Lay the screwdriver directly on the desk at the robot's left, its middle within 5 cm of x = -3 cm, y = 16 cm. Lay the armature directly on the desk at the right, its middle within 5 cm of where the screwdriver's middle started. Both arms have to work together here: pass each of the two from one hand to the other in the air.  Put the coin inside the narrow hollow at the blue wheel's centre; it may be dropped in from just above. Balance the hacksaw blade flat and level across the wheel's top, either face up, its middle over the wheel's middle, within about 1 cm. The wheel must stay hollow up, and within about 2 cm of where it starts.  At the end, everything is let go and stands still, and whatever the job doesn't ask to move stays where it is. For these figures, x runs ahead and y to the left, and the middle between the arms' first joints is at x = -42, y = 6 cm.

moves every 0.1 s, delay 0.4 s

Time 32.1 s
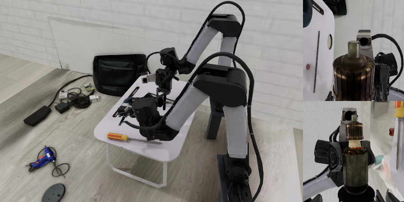C538 R508634433461509408506600508067 L499637425500509600498400509043

R499498501 L497500501
R499499500 L497500501
L498500501
hold
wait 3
R500501490500495501500
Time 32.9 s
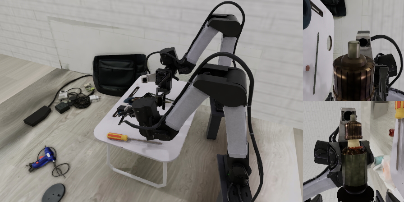C538 R508634433461509409506600508067 L498637425499509600498400509043

R500502481500491500500
R500505472500487500500
R502510471500486498500
R503511474500487498500
R504509481500490498500
R504508484500491499500
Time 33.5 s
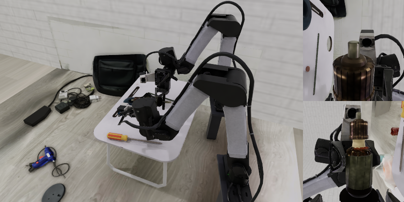C538 R507633430465509407503600509067 L498637425498509600498400509043

R504508486500492498500
R504508487499492498500
R504508489499493498500
R504508490499493498500
R504506491499494498500
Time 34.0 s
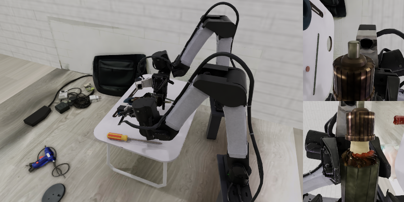C538 R506634421477510403502600510067 L498637425498509600498400509043

R504506491500494498500
R504507491500494498500
R504507493500495499500
R505507496499496498500
R505508498499497497500
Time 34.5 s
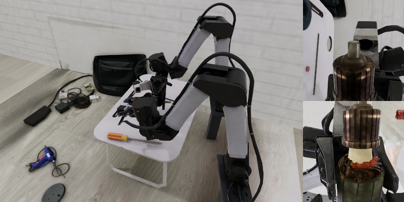C538 R506634417482510402501600509067 L498637425498509600498400509043

R505508498499497497500
R505508498499497496500
R505508498499497496500
R505506499500497497460
R504503499500498498460
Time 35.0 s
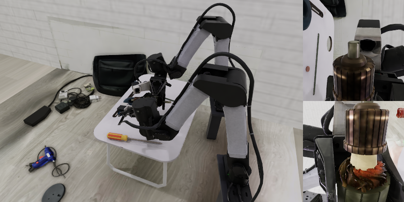C538 R506634416484510402500600510067 L498637425498509600498400509043

R502501499500499500460
R502500499500499501460
R502501499500499501460
R501501500500499501460
R502501499 L500500500500500500540
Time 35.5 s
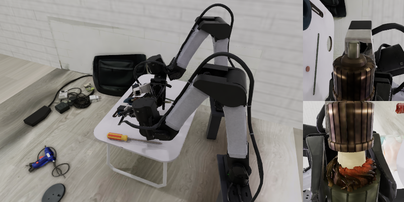C538 R506636415486510401503600509043 L498637425498509600498400509043

R501500500 L500500500500500500540
R501500500 L500502499499500499540
R500493501499500503490 L504509498498500497511
R500492501499500503490 L504507498
R501492501 L503505499
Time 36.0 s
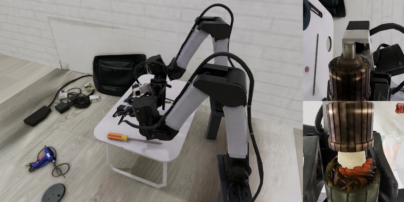C538 R507637415487510401504599510043 L497636425499508600500400508065

R501494501 L503505499
R501494501 L503505499
R501494501 L502504499
R502495501 L502504498
R501495501 L502503499
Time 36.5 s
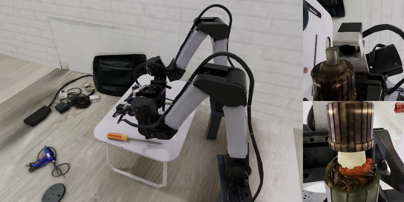C538 R506638415487510401504599510043 L497636425499508600499400508090

R501495500 L502502499
R500495500
R500496500
hold
hold
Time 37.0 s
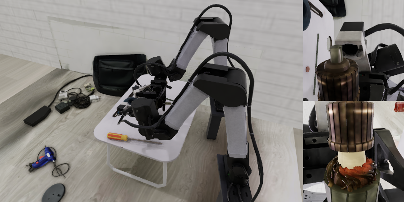C538 R507638415487510401504599510043 L498637425499509600499400509090

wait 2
R500501508501502500490 L500499490
R501501516503504500490 L499497479
R501503524505507501490 L498490471499498504500
R499503529507510505490 L497484469498497508500
R498506532511513506490 L497475473497496514500
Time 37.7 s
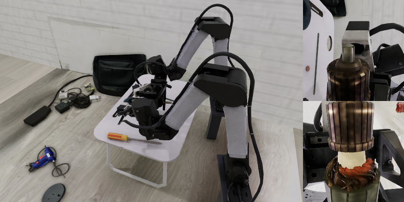C538 R507637415487510401504600509043 L498637425499509600498400509090

R498510533514516505490 L496470476495495519500
R497513534518516505490 L495463483492494523500
R496514534520517504490 L490456489490492528500
R495515535522515503490 L489452490487490532500
R495516537523514501490 L492454489485489531500
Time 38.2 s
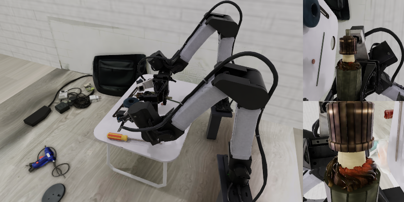C538 R508637425476518405511598516043 L499633413494514599495401514090

R494517539524512499490 L498458486483489529500
R491513540525510500490 L501460484482490529500
R487507541526507500490 L506463482481491528500
R484501541526505501490 L510466481480492527500
R484497531520502504490 L504475486485495522500
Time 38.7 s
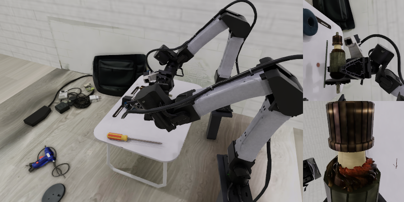C538 R510643439458542420522591536043 L502619408481526595516406529090

R486499530519500502490 L507477486485496520500
R490502531519499497490 L514481484484496517500
R490502528517499497490 L513481485486497516500
R488505530517498496490 L515477484485498518500
R490509531517497493490 L519482482484498516500
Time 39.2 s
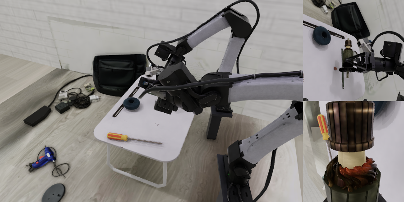C538 R510649452455565439533575557043 L510608401465538585535421550090

R492511530516497492490 L518484482484498515500
R491511531517496492490 L520484480484498517500
R492511532517495491490 L522486479483499516500
R493511531516494490490 L522489479484499514500
R494513535518493488490 L522488478483499514500
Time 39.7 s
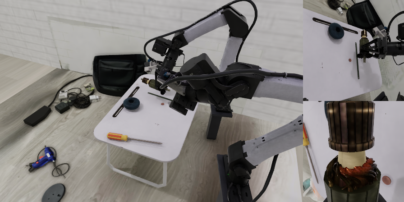C538 R509650461461579453537560570043 L522605394457549576542437565090

R495514539519491486490 L525490477483499513500
R495512531515493489490 L514490483487500511500
R496513534516491488490 L509490486490500510500
R499513535516489485490 L508492487491500508500
R498513530513491488490 L505492490493499507500
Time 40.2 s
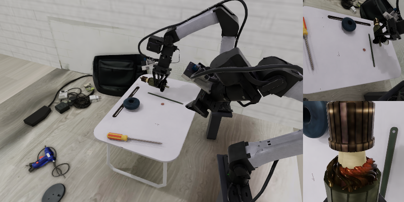C538 R509652470475591466539542582043 L536604385450556565549456575090

R499513531514491488490 L499489494496499507500
R502512530513491486490 L495490496497498504500
R501512530513491486490 L495491498498498503500
R501512525510493489490 L496490498499499503500
R503511523510494489490 L496490498500498502500
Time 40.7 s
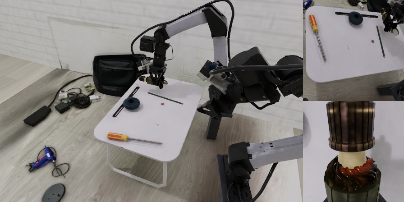C538 R507655479489597478534524591043 L542604381446559560553469579090

R504509521509494489490 L496492499
R503510522509494489490 L497497500
R504510521509494489490 L496500500
R504510519508495490490 L497500500
R505509519507496490490 L498500500
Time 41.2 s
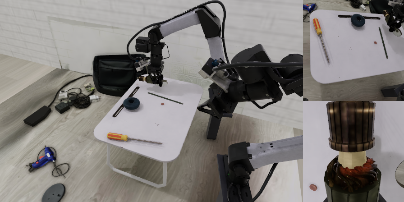C538 R507657485499599486527513595043 L542602380444559558554473580090

R505509519508496489490
R505509519507496489490
R505509517507497490490
R506508514506497492490
R506507513505498492490
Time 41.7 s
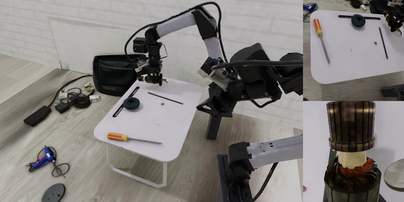C538 R507658489505599491523508597043 L541602380444559558554473580090

R506507512505499492490
R506507512505499493490
R504507510505499494490
R504504508504499496490
R502501505502499498490
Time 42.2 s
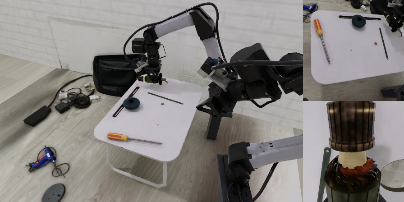C538 R507658490508599493520505598043 L541602380444559558553472580090

R501500502
hold
hold
hold
R501508499
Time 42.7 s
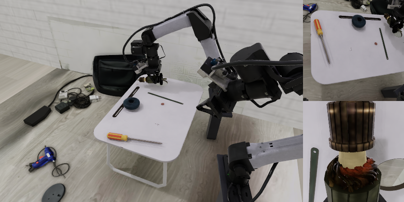C538 R508660493513599497520501598043 L541602380443559558553472580090

R501515499
R502521498
R505525497
R511523496499501496490
R511520496499501496490
R509514496499501497490
R508511497
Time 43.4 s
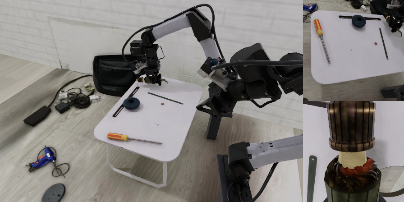C538 R506662494511599498519500598043 L541602380443559558553472580090

R508509496
R508509496
R508509496
R508509496
R507507497499500498520
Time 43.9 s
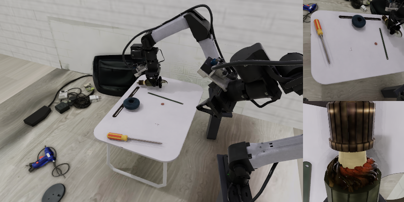C538 R507666493512599497519500598043 L541602380443559558553472580090

R504504498500500499520
R501502499500500500518
R502502499
R502502499
R502501499
R501491499
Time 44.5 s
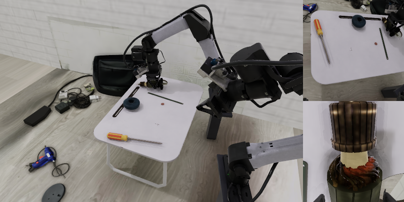C538 R508667493514599497519500598061 L541602380443559558553472580090

R501483500
R499471500
R495460500501499503500
R489454498501495506500
R489454496501492507500
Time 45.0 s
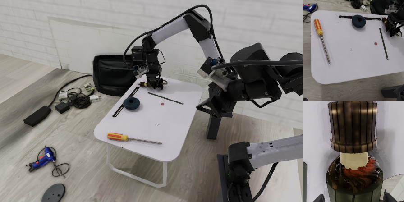C538 R509668493515599497519500598062 L541602380443559558553472580090

R491464489500487507496
R492472483500482507500
R494479477499476506494
R497485474498473505500
R501490473498471504494
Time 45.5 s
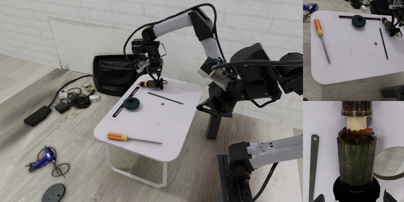C538 R510656492516599496517501598061 L541602380443559558553472580090

R505494472498471503495
R505496473498471504494
R505496473498471504500
R506496474498470504494
R506496474498470504500
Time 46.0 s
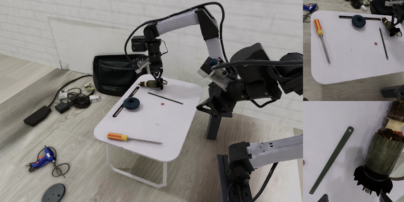C538 R510651483511599499489502599052 L541602380443559558553472580090

R507497475498470504494
R508497475498470504500
R509498475498470503494
R509498475498470503500
R508503477498472503495
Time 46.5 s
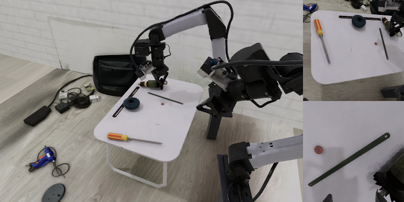C538 R513651473507600501456503590043 L541602380443559558553472580090

R508507479498474503500
R508514482498479502500
R507517485498483501500
R505513489498488500500
R504511492498491500500
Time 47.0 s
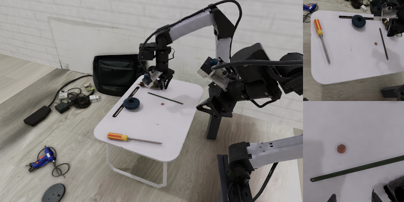C538 R516652465503600501428501570035 L541602380443559558553472580090

R502511493498493501500
R502512493498495500500
R502510493499495500500
R502507494499496499500
R503508494499496499500
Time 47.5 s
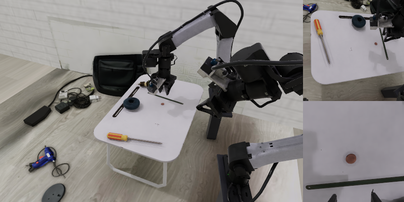C538 R518659462501600501418500558035 L541602380443559558553472580090

R502509495499497499500
R502511495499497499500
R502510495499497498500
R502508495499497498500
R502507495499497498500
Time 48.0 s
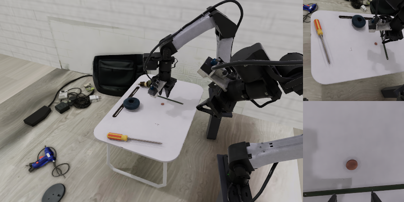C538 R518662461499600501417499556035 L541602380443559558553472580090

R503507495499497497500
R503506495499497497500
R503506495499497497500
R503506495499497497500
R502505496499497498500
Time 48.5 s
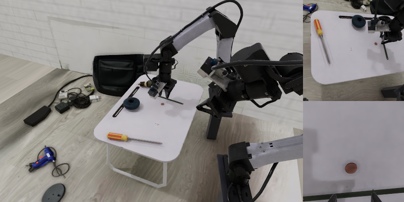C538 R518663461498600501417498556035 L541602380443559558553472580090

R502503497
R501502498
R501501499
hold
hold
hold
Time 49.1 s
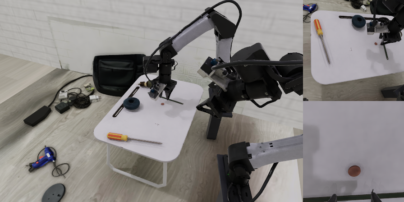C538 R518664461500600501416499554035 L541601380443559558553472580090

hold
R498503499
R497507498
R497510497
R499512497
R499507498
R500506498
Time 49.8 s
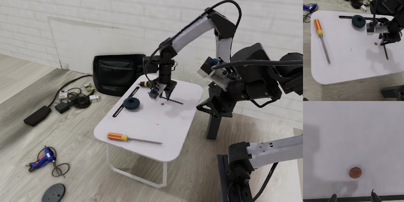C538 R518665460500600500416500554035 L541601380443559558553472580090

R498506498
R498508498
R500506499
R500506499
R500506499
